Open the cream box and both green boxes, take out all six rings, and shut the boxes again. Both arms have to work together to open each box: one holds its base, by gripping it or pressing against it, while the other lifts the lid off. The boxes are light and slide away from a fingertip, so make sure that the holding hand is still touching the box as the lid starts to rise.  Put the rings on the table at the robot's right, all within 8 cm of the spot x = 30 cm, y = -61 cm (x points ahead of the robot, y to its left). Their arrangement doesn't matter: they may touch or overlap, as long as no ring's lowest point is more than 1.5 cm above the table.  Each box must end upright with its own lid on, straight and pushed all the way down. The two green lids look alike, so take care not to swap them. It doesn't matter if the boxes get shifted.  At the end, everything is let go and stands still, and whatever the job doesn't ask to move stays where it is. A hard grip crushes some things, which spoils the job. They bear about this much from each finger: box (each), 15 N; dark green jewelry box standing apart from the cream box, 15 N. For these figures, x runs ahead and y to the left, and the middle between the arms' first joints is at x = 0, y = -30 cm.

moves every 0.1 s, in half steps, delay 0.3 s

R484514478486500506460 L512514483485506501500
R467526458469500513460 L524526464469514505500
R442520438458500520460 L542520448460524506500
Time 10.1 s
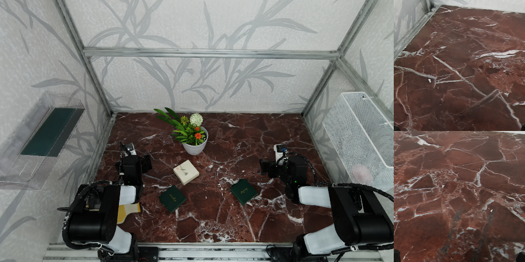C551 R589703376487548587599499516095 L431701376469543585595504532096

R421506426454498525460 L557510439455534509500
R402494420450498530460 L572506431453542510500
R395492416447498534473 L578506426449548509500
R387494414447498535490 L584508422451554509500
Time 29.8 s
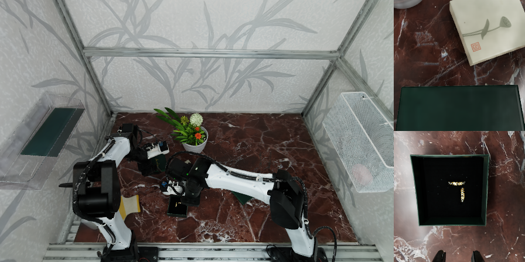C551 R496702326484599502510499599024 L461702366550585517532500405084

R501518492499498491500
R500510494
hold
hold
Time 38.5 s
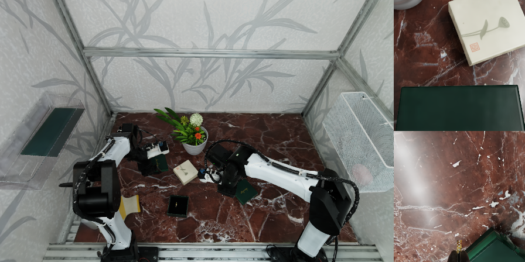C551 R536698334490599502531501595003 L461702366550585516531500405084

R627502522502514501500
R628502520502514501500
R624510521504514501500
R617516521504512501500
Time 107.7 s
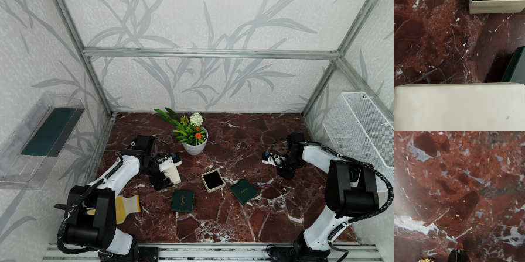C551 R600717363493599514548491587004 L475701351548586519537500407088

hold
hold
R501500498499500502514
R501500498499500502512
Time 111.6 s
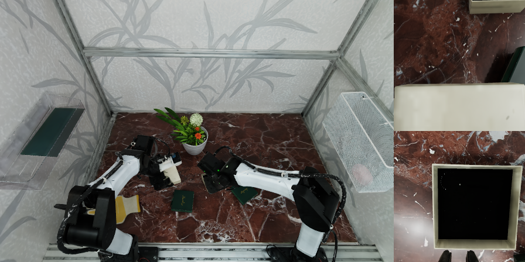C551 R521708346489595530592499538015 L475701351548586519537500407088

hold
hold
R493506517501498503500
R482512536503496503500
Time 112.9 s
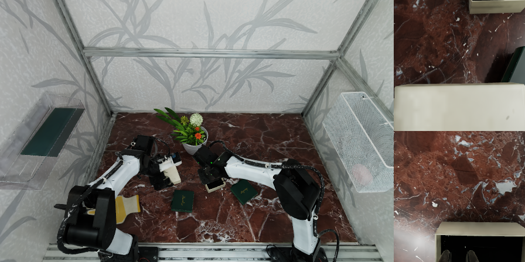C551 R515714358487594533592499538015 L475701351548586519537500407088

R501514503
R503514503
R503514503
R503514503
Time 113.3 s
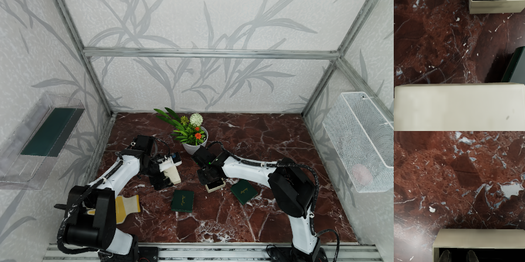C551 R515716358488594532592498538015 L475701351548586519537500407088

R503514503
R504512501
R501512496
R501506496
R501506496
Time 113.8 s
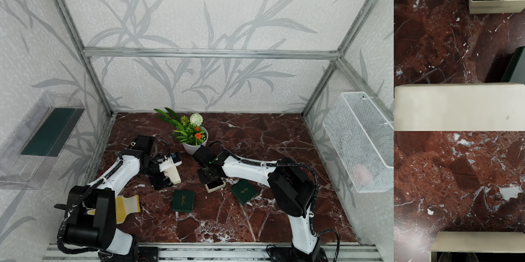C551 R515717359488594531592499538015 L475701351548586519537500407088

R501506496
R503506497
R503506497
R503506497
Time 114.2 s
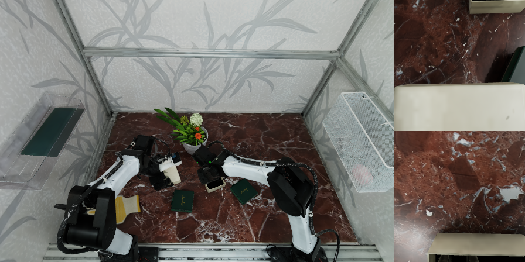C551 R515717359488594531592499539015 L475701351548586519537500407088

R503506497
R503506497
R503506497
R503506497
R503508497
R506510495
R506510495
R506510495
R506510495
R506510495
R506510495
R506508495
R506508495
R506508495
R506510495
R506508495
R506508495
R506508495
R506508495
R506508495497500497495
R506508495497500497495
R506510495497500497495
R508510496497500497495
R508508494497500495495
R508510494497500495495
R508510494
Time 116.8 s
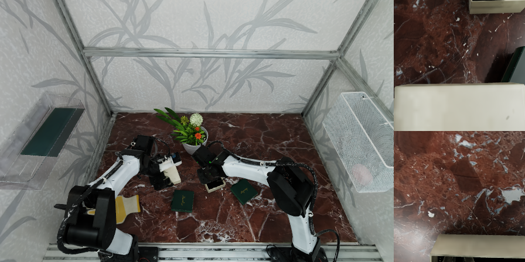C551 R515717359487594531592500539005 L475701351548586519537500407088

R506508494
R506508494
R506510494497500497508
R503500497
R500490500
R503474499
R503456499
R503438497
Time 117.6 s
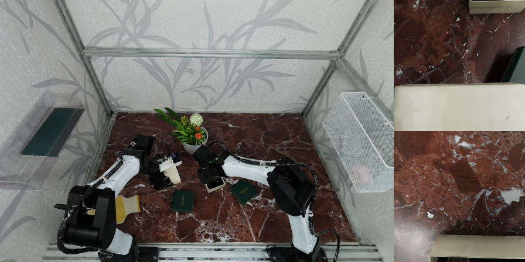C551 R515717360488594531592499539003 L475701351548586519537500407088

R503422499
R496418505507500504500
R491414510510500507500
R488418513512500510500
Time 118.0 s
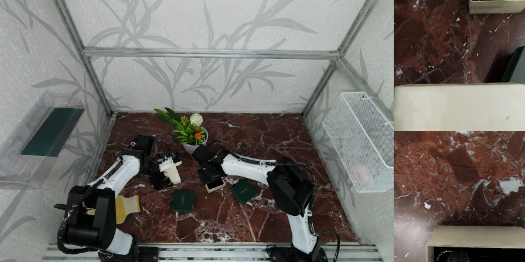C551 R517716357492596526592497539003 L475701351548586519537500407088

R484420516513500512500
R484424518515500513500
R481424519515500513500
R481424521517500514500
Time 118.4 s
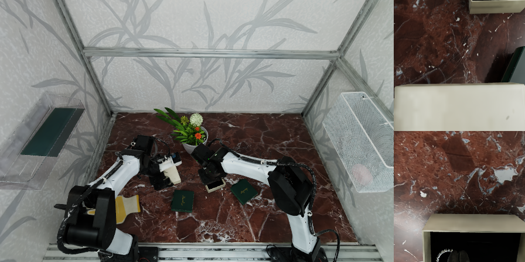C551 R518715356495597523592496539003 L475701351548586519537500407088

R479424521517500514500
R481430519515500513500
R489448515512502510500
R497474510507502504500
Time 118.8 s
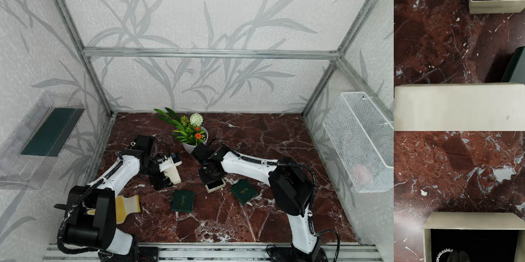C551 R517712357493597525592497539003 L475701351548586519537500407088

R501498503
R503508499
R503508499
R503508499
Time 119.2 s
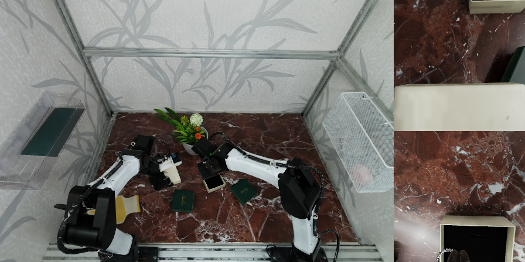C551 R515705359488595530592499539003 L475701351548586519537500407088

R503508499
R503508499
R503508499
R501508498
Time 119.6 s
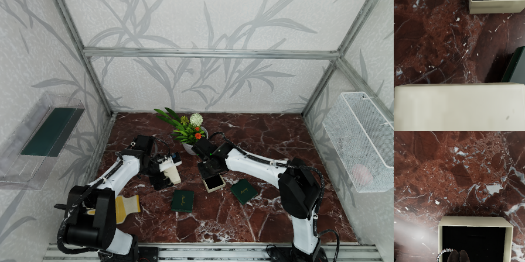C551 R516705359489595530592499539003 L475701351548586519537500407088

R501508498
R501508498
R520500496498498499500 L521492507505496497500
R538494493 L539486515510492495500
R569482486 L574478519518490491500
R588458486503502505500 L597472518523488488500
R605444485506510508500 L617474521528486486500
R612446485506516508500 L628474526533484483500
R619462483504518508500 L633482525533486483500
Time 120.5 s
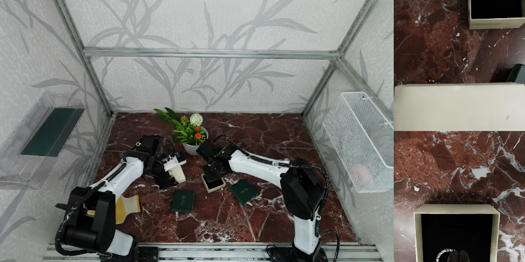C551 R527707356494596527593496537003 L484699352550583524538504408088

R622476480501520504500 L631484525531486483500
R626484475501518504500 L612494523526488485500
R624486474501518504500 L595510518521490488500
R624490474503516505500 L565520512515492492500
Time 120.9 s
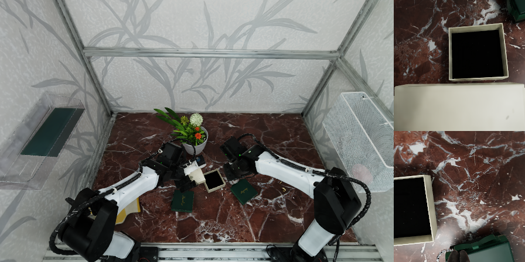C551 R548701354496595530597497524003 L506697351556576534537514408088

R620494479503516505500 L549524509513496494500
R605512485505514506500 L527528509510496495500
R590526493509514505500 L514532509505498497500
R576544499511512506500 L506526506
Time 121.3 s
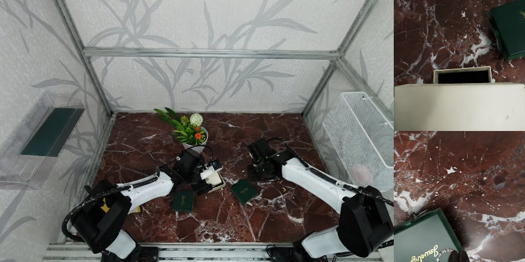C551 R571699350500595531600497509003 L519700350558572539538518409088

R570550505513512506500 L505518504502498501500
R553548511513508506500 L503510503
R538542512513506504500 L503506503
R517536520515500505500 L503506503
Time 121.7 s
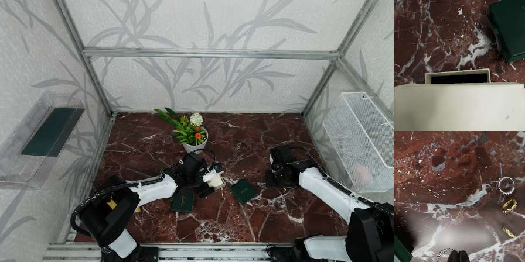C551 R588708346504595530600497495003 L519704350558572539538519409088

R507536525515498505500 L503506503
R500540513507498504500 L503506503
R496544499499496504500 L503506503
R494528498 L503506503
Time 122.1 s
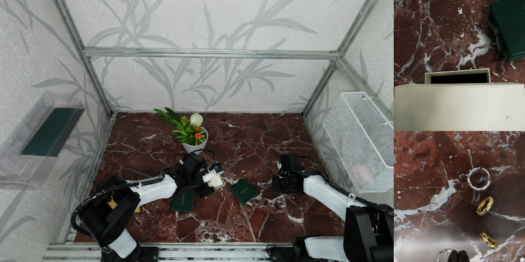C551 R594715346506594532599497490003 L519704350558572539538519409088

R493512502501496504500 L504506501
R493502508505496504500
R494500506505496504500
R494500505503496503500
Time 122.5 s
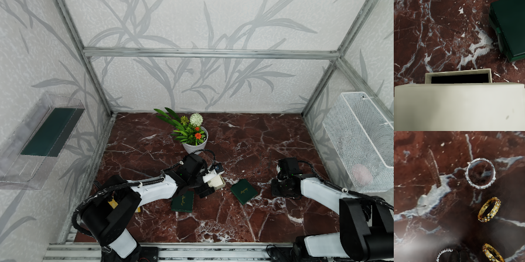C551 R595721345506595530599497490003 L520705351558571540538520410088

R494500505503496505500
R495500503
R495500503
hold
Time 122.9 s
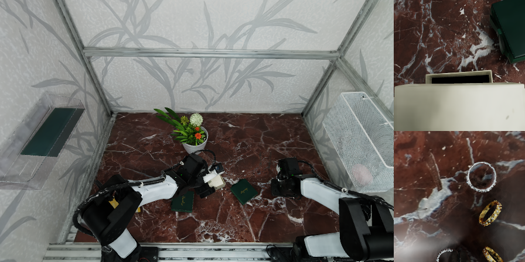C551 R595721345506595532599497490003 L520705351558571540539520410088

hold
hold
hold
hold
